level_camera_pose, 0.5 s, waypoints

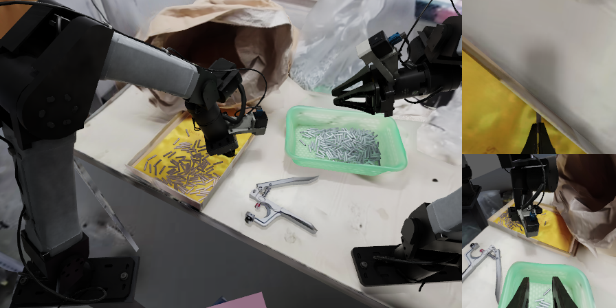R 222 363 435, -91 39 13, 11 -6 99, 24. L 3 535 423, 34 94 4, 19 -3 -98, 3. Camera 554, 1 79 62, 100 -1 0
R556591359409539513511494599024 L501634356534594504519497402003

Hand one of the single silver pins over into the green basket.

R536597358405530505506503600024 L495619358549587508514501401000
